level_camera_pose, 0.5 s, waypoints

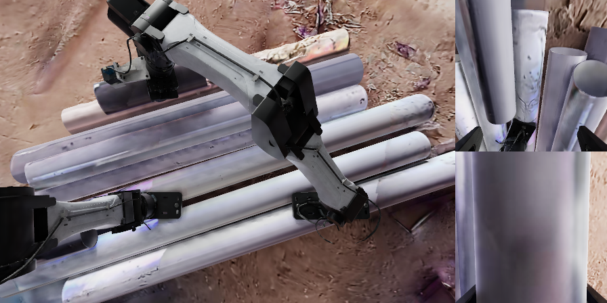R -193 535 272, -38 92 2, -28 -14 95, 85. L -487 469 -86, 3 100 2, -34 -1 94, 94. Camera 707, -1 99 17, 100 1 0
R452634318462592502472486595085 L378617228503600502466499594094

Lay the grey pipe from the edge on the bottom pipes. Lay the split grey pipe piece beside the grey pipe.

R453641315464593495471494596066 L375621217501600500469500595095
